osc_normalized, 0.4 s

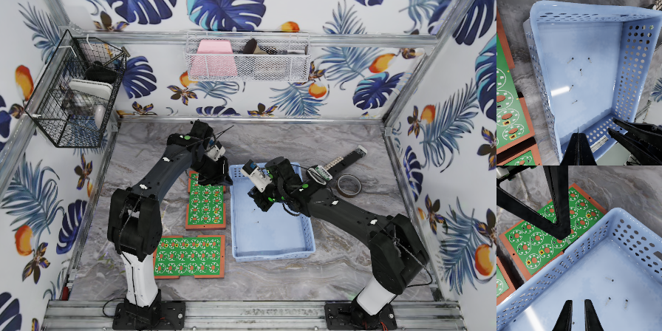R 338 10 140, 38 57 -73, 78 -62 -7, 13. L 372 86 147, -1 -59 -81, 2 -81 59, 2. Camera -110 43 981, 55 -2 -84, 0 -100 2

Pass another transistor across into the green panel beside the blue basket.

[-0.001, -0.016, -0.080, -0.011, 0.297, -0.346, 0.73, 0.089, 0.062, -0.041, 0.147, 0.198, 0.331, 1.00]
